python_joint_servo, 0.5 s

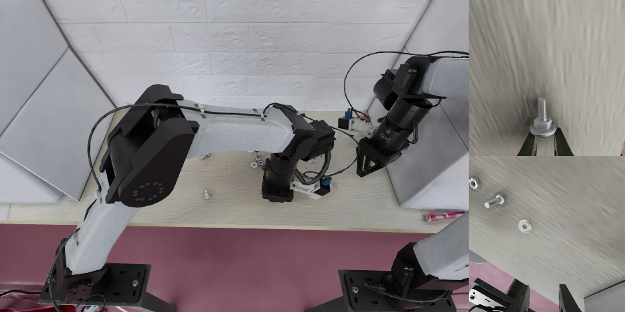R joints 0 96 67 -72 -8 -36, 248 -288 76, -18 14 -97, 55 -81 -22, 28. L joints -62 131 104 -64 0 35, 206 -73 14, 0 1 -100, -99 12 1, 17. Camera -85 12 569, 60 3 -80, 3 -100 -1
right.servo_j([-0.004, 1.676, 1.178, -1.257, -0.137, -0.623])
right.gripper.move(0.028)
left.servo_j([-1.077, 2.282, 1.817, -1.114, 0.000, 0.609])
left.gripper.move(0.017)

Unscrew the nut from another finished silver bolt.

right.servo_j([-0.004, 1.677, 1.178, -1.257, -0.137, -0.623])
left.servo_j([-1.088, 2.314, 1.910, -1.150, 0.002, 0.607])
left.gripper.move(0.016)
